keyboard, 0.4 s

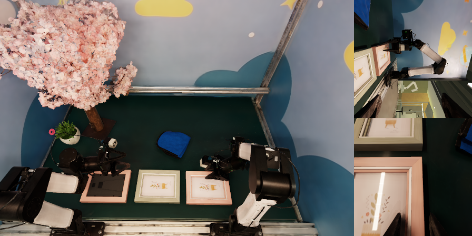R 145 842 366, -69 72 -1, 2 3 100, 39. L -203 692 351, 99 0 11, 0 -100 2, 83. Camera 868, 0 77 64, 100 0 0

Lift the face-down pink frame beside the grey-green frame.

R> r28 s1 z10
